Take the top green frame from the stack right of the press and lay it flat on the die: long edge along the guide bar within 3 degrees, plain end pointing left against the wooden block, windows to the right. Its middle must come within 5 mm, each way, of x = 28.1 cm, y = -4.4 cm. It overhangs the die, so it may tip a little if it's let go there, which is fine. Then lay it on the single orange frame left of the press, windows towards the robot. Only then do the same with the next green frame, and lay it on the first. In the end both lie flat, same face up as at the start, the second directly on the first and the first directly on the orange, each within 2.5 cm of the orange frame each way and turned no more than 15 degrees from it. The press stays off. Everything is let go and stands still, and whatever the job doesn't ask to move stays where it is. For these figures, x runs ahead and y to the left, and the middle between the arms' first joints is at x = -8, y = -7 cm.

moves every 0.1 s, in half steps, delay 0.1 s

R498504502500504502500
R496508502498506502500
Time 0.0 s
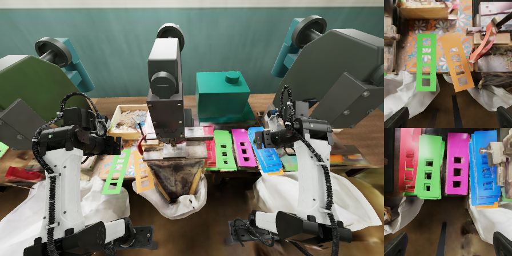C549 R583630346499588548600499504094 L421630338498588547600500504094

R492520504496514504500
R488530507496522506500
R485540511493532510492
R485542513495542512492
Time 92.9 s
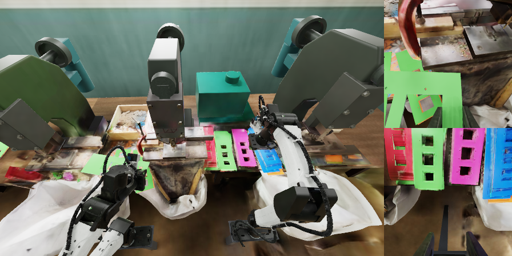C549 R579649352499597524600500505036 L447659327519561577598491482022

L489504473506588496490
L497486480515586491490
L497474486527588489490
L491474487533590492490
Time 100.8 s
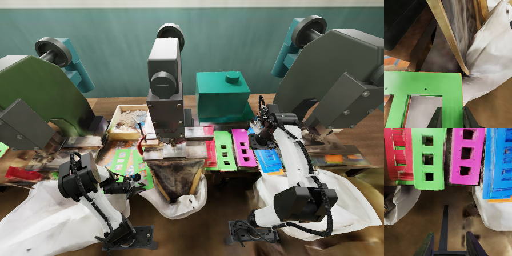C549 R579649352499597524600500505036 L439714328579558521532492405025

L500502500500500500509
hold
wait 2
L494498498
L490494497
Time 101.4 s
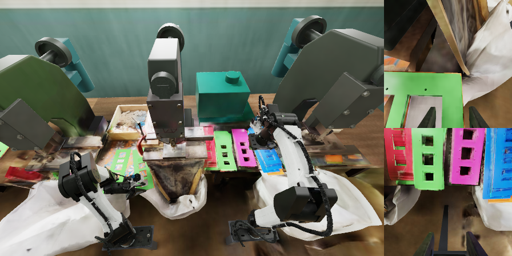C549 R579649352499597524600500505036 L439714328579558521532492405036

L478482495500496502500
L467470490498492500500
L451442487496482500500
L441416489496476502500
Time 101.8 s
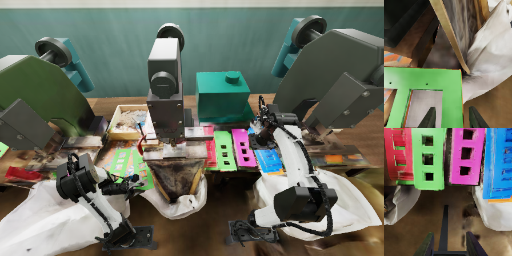C549 R579649352499597524600500505036 L437713327578557524534493406036

L438388491496470506500
L443374489494468508500
L465374486485470513500
L485376487475472519500
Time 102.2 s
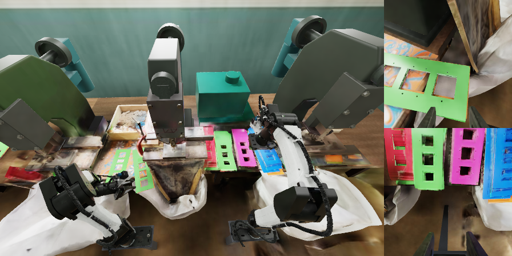C549 R579649352499597524600500505036 L427698328570559539549499413036

L503382488466474526500
L513386491462474530500
L515396489460472532500
L511404487460468532500
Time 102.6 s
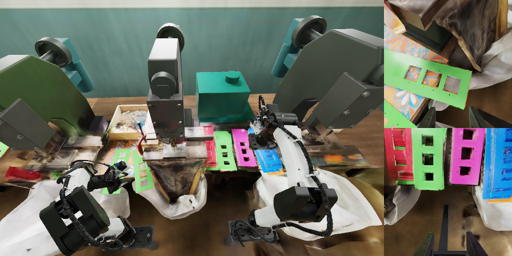C549 R579649352499597524600500505036 L427679329556571542557503418036

L501428484464470528500
L495446484471472522500
L489472483477476517500
L487482487485482513500
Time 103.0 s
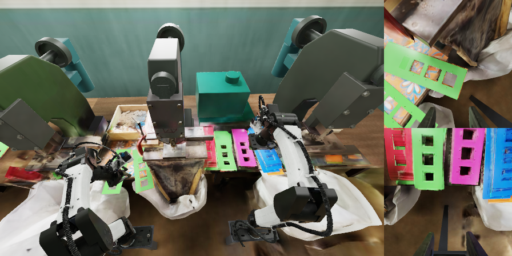C549 R579649352499597524600500505036 L430668329545582536563499422036

L486484491493488512500
L486480495499490510500
L486478497501494510500
L486478499503494510500
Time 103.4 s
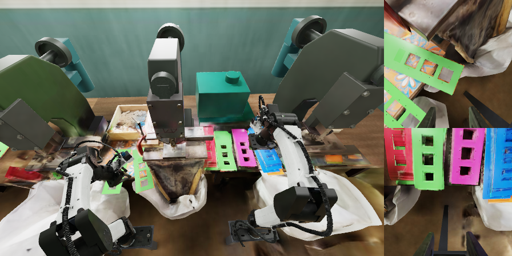C549 R579649352499597524600500505036 L430669327543584533566495425036

L486478499503494510500
L488478499503494512500
L488478501503494512500
L488478501503494510500
L486478501503496510500
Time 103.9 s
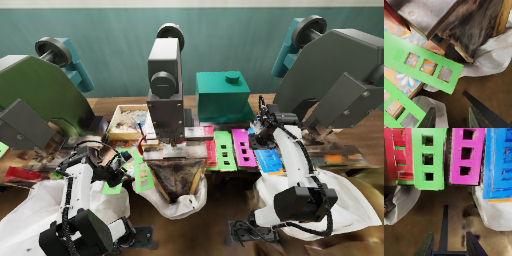C549 R579649352499597524600500505036 L430669327543584532566495425036

L488478501505496510500
L488478501505496510500
L488478501503496510500
L488478501505496510500
L488478501505496510500
L488478501505496510500
L488478501505496510500
L488478501505496510500
L488482501503496510500
L490486499502496508500
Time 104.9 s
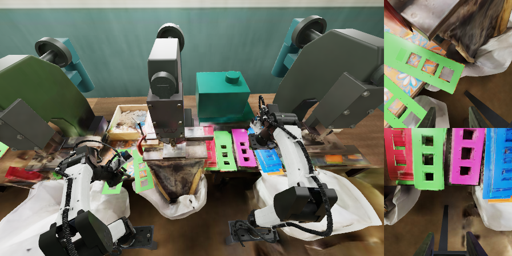C549 R579649352499597524600500505036 L429668327542585533567496425036

L490486499502496508500
L490486499502496508500
L490486499502496508500
L490486501502496506500
L492484502504496506500
L492484502504496506500
L492486502504496506500
L492486502504496506500
L492486502504496506500
L492486502504496506500
L492486502504496506500
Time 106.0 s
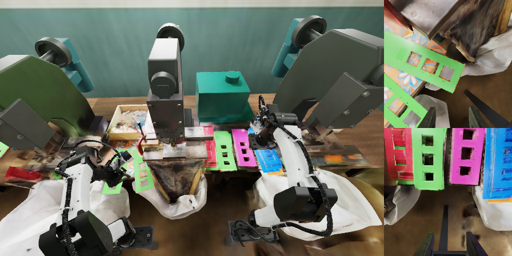C549 R579649352499597524600500505036 L429668327541585533567497426036

L492486502502496506500
L494490500
L496496500
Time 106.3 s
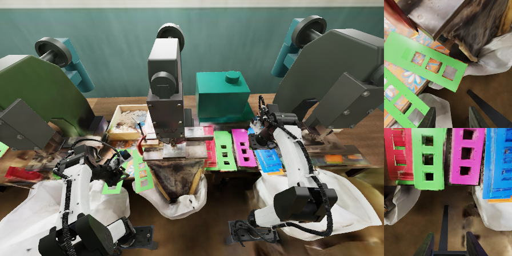C549 R579649352499597524600500505036 L428666328539585535568500426036

done
